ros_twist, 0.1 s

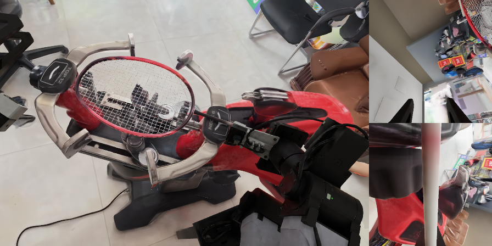R 162 -334 1052, 69 -34 -64, 52 -39 76, 6. L 356 87 1228, 25 -97 4, 44 8 -89, 46. Camera 47 -6 1479, 39 -30 -87, -34 -92 17

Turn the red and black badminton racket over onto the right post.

right_twist: {linear: {x: 0.000, y: 0.000, z: 0.000}, angular: {x: 0.00, y: 0.00, z: 0.00}}
right_gripper: {position: 0.012}
left_twist: {linear: {x: 0.000, y: 0.000, z: 0.000}, angular: {x: 0.00, y: 0.00, z: 0.00}}
left_gripper: {position: 0.046}
